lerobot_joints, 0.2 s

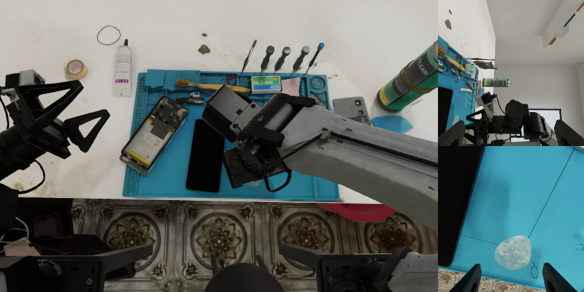R joints 47 103 64 -51 1 29, 208 -84 39, 1 0 -100, 31 -95 0, 64. L joints 4 73 11 62 58 -91, 283 187 194, 59 -81 0, 1 1 100, 93. Camera 93 -18 587, 29 0 -96, -1 -100 0
{"right_j1.pos": 47.5, "right_j2.pos": 102.6, "right_j3.pos": 63.6, "right_j4.pos": -50.7, "right_j5.pos": 0.6, "right_j6.pos": 29.4, "right_grip.pos": 68, "left_j1.pos": 4.1, "left_j2.pos": 73.2, "left_j3.pos": 10.5, "left_j4.pos": 62.3, "left_j5.pos": 58.2, "left_j6.pos": -90.8, "left_grip.pos": 99}

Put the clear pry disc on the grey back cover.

{"right_j1.pos": 47.5, "right_j2.pos": 104.8, "right_j3.pos": 61.7, "right_j4.pos": -47.0, "right_j5.pos": 0.3, "right_j6.pos": 29.3, "right_grip.pos": 68, "left_j1.pos": 4.1, "left_j2.pos": 73.2, "left_j3.pos": 10.5, "left_j4.pos": 62.3, "left_j5.pos": 58.2, "left_j6.pos": -90.8, "left_grip.pos": 100}
